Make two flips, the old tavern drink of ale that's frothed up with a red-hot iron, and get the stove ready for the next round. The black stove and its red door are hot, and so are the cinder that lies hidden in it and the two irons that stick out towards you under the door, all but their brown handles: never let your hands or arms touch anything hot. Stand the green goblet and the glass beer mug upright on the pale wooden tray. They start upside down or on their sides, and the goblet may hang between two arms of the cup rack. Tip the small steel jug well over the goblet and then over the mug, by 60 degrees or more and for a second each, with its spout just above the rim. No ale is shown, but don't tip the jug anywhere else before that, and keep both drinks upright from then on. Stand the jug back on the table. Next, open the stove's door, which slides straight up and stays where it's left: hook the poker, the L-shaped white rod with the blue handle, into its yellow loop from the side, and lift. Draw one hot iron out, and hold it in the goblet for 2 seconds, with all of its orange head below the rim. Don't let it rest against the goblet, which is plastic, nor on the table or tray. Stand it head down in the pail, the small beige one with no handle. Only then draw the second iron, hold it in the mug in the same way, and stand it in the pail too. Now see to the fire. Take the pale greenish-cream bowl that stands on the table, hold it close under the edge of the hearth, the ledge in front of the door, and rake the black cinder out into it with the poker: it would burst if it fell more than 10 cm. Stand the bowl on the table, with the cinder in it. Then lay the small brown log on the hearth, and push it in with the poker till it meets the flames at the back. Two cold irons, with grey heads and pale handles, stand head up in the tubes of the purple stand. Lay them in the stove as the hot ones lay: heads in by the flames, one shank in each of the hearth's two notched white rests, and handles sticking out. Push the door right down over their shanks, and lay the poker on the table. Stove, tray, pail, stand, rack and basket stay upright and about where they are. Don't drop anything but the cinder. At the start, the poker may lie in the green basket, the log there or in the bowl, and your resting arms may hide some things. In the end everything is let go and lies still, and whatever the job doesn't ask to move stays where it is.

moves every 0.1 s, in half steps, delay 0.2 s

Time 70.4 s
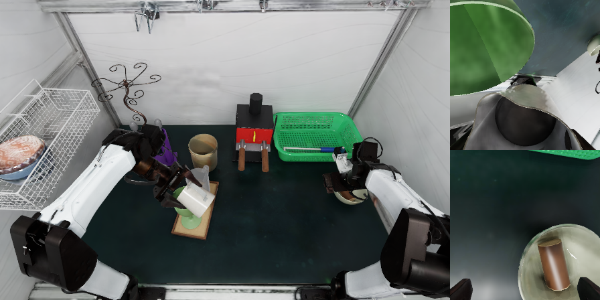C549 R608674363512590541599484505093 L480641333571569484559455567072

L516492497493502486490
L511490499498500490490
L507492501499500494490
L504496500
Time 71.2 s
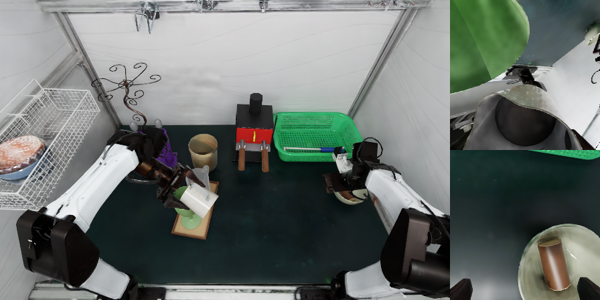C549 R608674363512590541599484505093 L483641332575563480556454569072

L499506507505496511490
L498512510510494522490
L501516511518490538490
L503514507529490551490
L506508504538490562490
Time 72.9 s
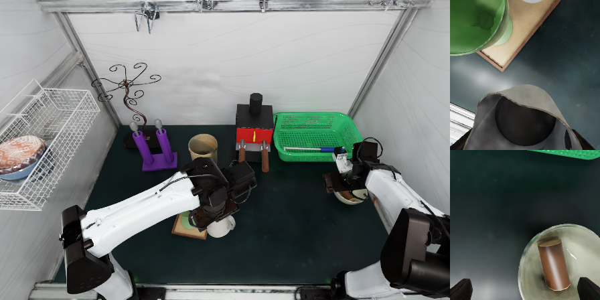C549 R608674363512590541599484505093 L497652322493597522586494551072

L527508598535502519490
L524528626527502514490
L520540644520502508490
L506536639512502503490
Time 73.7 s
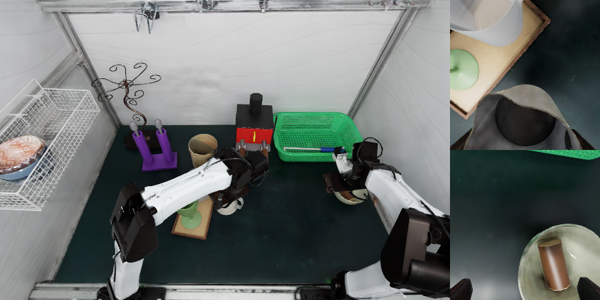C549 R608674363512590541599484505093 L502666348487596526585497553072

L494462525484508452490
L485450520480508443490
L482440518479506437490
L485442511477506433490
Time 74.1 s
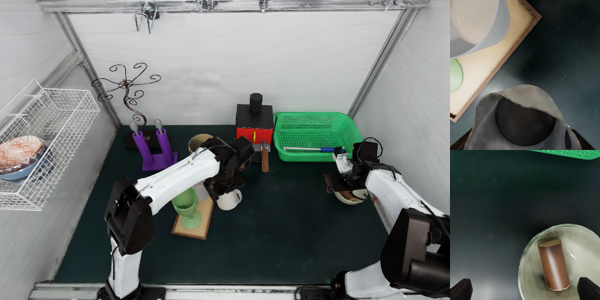C549 R608674363512590541599484505093 L501665352508599513583487554072

L488450503473508433490
L488454503473508433490
L489450505474508432490
L485452510475508434490
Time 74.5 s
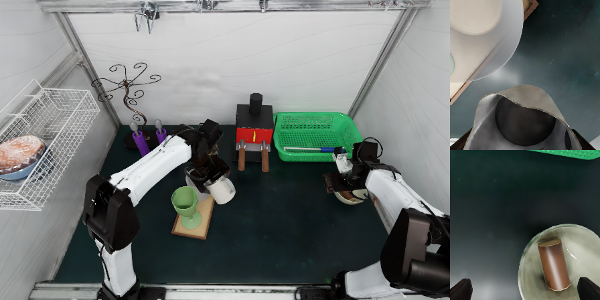C549 R608674363512590541599484505093 L496660355539592496575470560072

L482456509476508436490
L482472509476506445490
L484482512478504453490
L489486510487502468490
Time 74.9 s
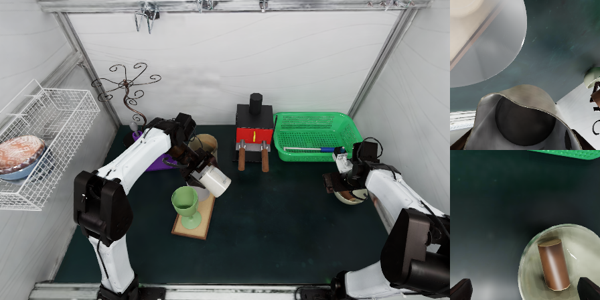C549 R608674363512590541599484505093 L491655358566574485562458566072

L494486510494502478490
L499484503498502487490
L501486502499502494490
L501490502
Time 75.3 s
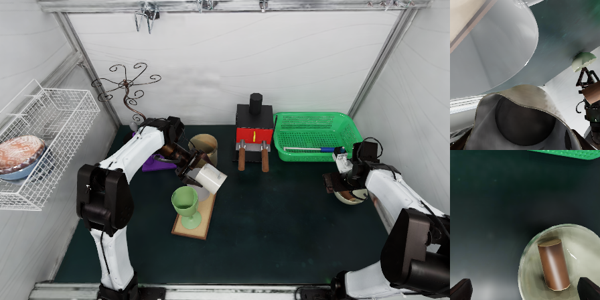C549 R608674363512590541599484505093 L489655359575564481557455569072

L499492503
L499492503
L499494503
L499494503
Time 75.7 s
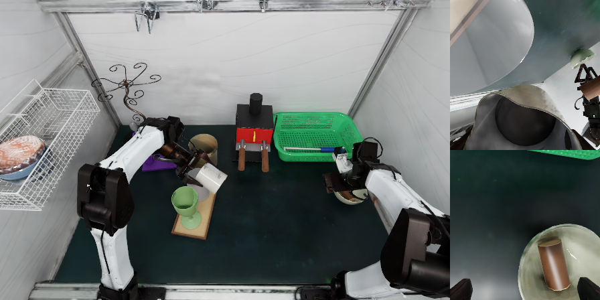C549 R608674363512590541599484505093 L489655359575563480556454569072

hold
hold
hold
hold
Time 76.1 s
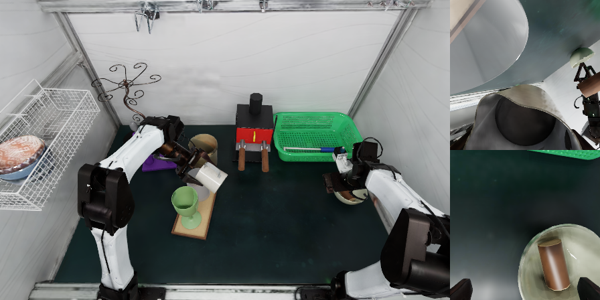C549 R608674363512590541599484505093 L489654359575563480557454569072

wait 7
L499508503505498511490
L498516505509496520490
L502522504518494538490
L505522502527492552490
L513512494536494562490
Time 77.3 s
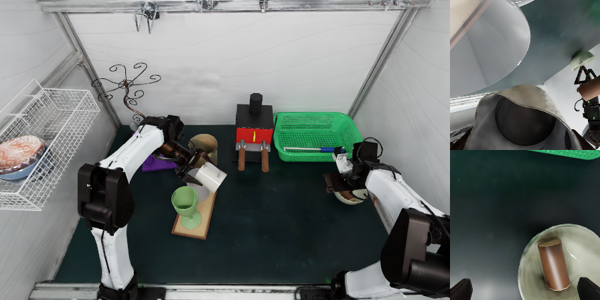C549 R608674363512590541599484505093 L489656361572567482558456569072

L511502495545492567490
L504502500547490571490
L495506504548488573490
L488512508549486574490
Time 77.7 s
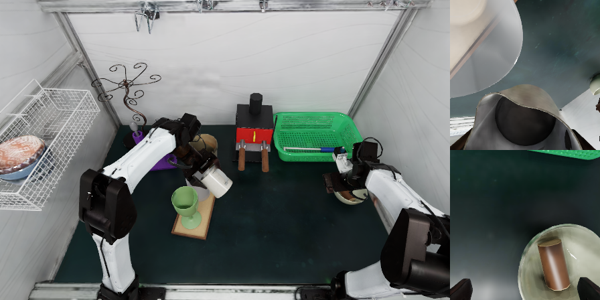C549 R608674363512590541599484505093 L495658357550586492572464560072

L485508510551486575490
L486500513554486572490
L490496516555488569490
L493498519550488563490
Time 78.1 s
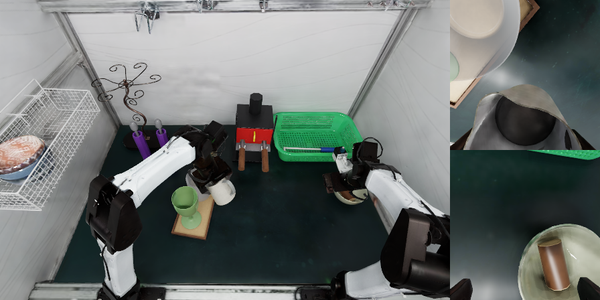C549 R608674363512590541599484505093 L498662352518598507582481554072

L495506518545490558490
L492510515537500549490
L491504513531512543490
L498494505523532529490
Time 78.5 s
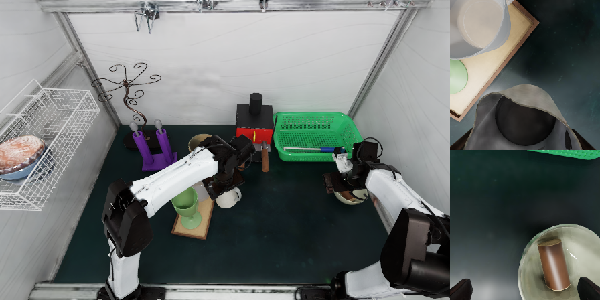C549 R608674363512590541599484505093 L502664350495597523586493550072

L509488496515550522490
L511486486510572517490
L513486476507588514490
L513478467507600510490
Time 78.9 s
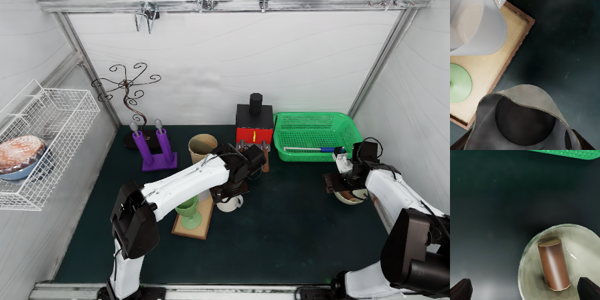C549 R608674363512590541599484505093 L505666347491596526595500532072

L518466469507604501490
L521462470510608498490
L522468472511608495490
L518476469513610494490
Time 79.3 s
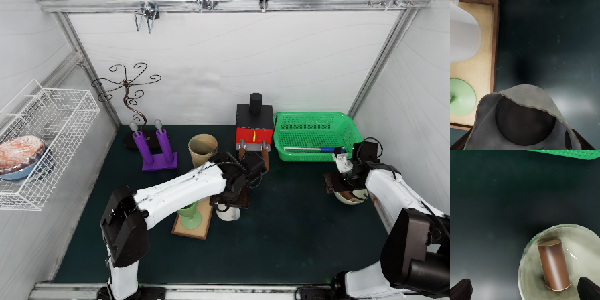C549 R608674363512590541599484505093 L508666338501597523598503483072

L518480467514610491490
L515480466515610489490
L512480465514610487490
L506486462514610487490
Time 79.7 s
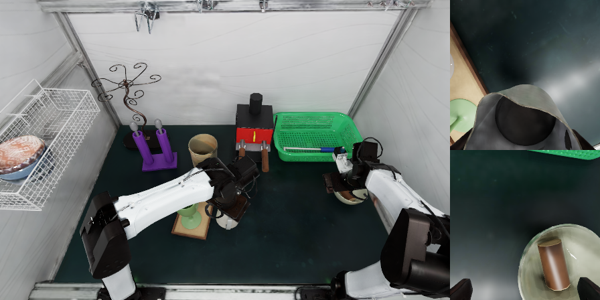C549 R608674363512590541599484505093 L508665329514598515577498436072

L502492457511610486490
L495498456508608485490
L493500457507608483490
L495504456510608480490
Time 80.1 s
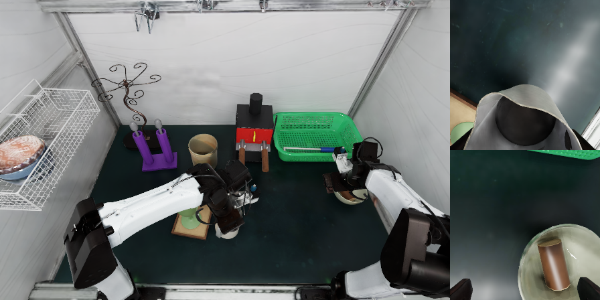C549 R608674363512590541599484505093 L507666319524597501533493406072

L494506454511608477490
L496510455513604472490
L500512458514600469490
L503518463514590469490
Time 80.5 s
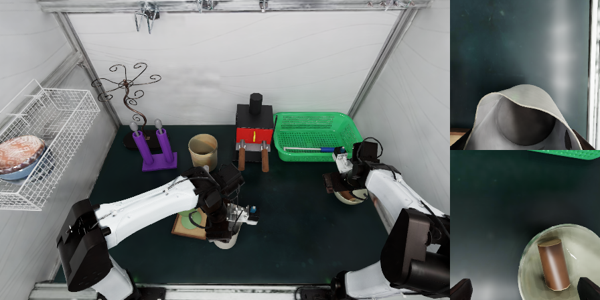C549 R608674363512590541599484505093 L504669311528595485482490402072

L504520467512578470490
L503528479512558474490
L503536488510540480490
L500534496510522489490
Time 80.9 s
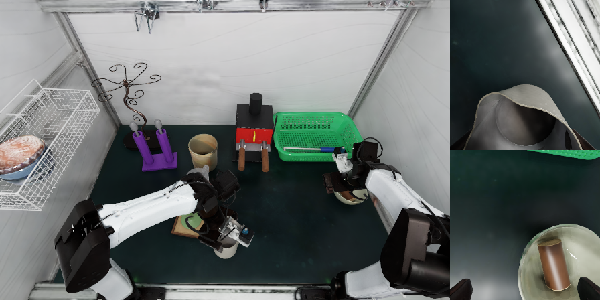C549 R608674363512590541599484505093 L502673305531591474445495417072

L498528501508512494490
L500518504506506495490
L499512503505502497490
L499510503
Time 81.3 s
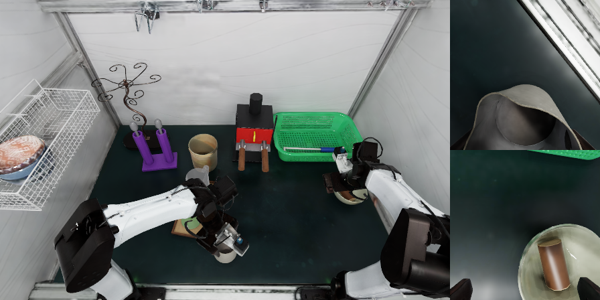C549 R608674363512590541599484505093 L501677304532591473437499422072

L498508501
L498508501
L498508501
L498506501
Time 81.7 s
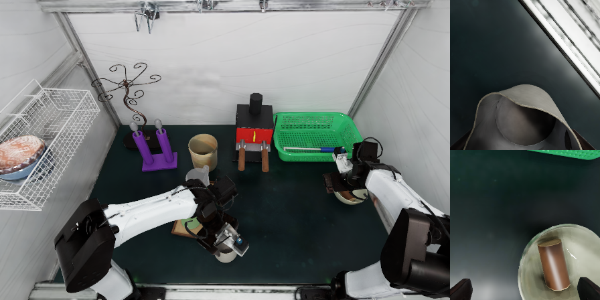C549 R608674363512590541599484505093 L502678304533591473437499422072

hold
hold
hold
hold
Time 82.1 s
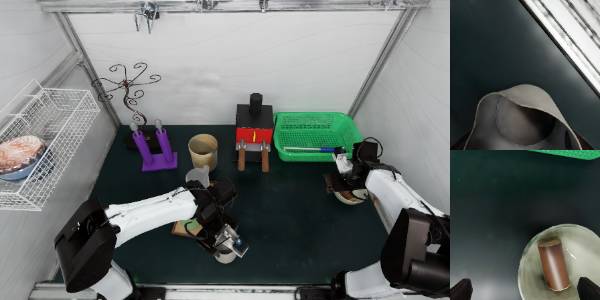C549 R608674363512590541599484505093 L501679304533591473437500422072

hold
hold
hold
hold
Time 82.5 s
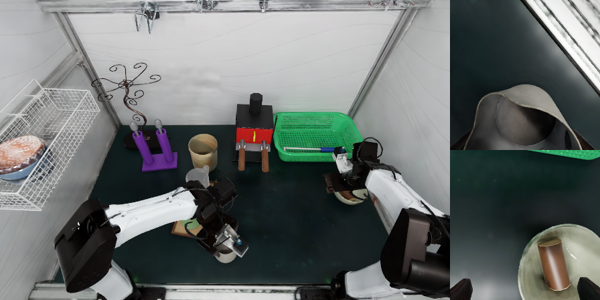C549 R608674363512590541599484505093 L501679304533591474437500422072

hold
hold
hold
hold
